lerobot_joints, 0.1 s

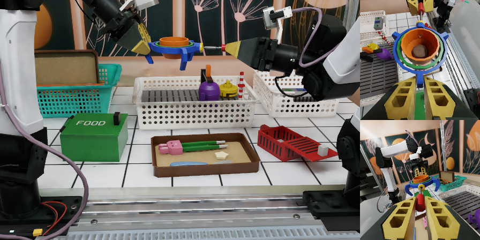R joints 17 72 15 76 -59 30, 223 -91 248, 23 96 16, 96 -19 -21, 14. L joints -19 97 95 -82 45 80, 264 91 241, -15 -69 -71, -98 21 0, 9. Camera -572 51 403, 93 -4 -37, -4 -100 0
{"right_j1.pos": 17.0, "right_j2.pos": 71.8, "right_j3.pos": 15.0, "right_j4.pos": 76.1, "right_j5.pos": -58.9, "right_j6.pos": 29.5, "right_grip.pos": 15, "left_j1.pos": -18.6, "left_j2.pos": 96.6, "left_j3.pos": 95.4, "left_j4.pos": -82.2, "left_j5.pos": 44.6, "left_j6.pos": 80.4, "left_grip.pos": 10}

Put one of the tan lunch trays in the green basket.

{"right_j1.pos": 17.6, "right_j2.pos": 73.1, "right_j3.pos": 16.2, "right_j4.pos": 76.2, "right_j5.pos": -58.8, "right_j6.pos": 29.4, "right_grip.pos": 0, "left_j1.pos": -18.6, "left_j2.pos": 96.6, "left_j3.pos": 95.4, "left_j4.pos": -82.2, "left_j5.pos": 44.6, "left_j6.pos": 80.4, "left_grip.pos": 0}
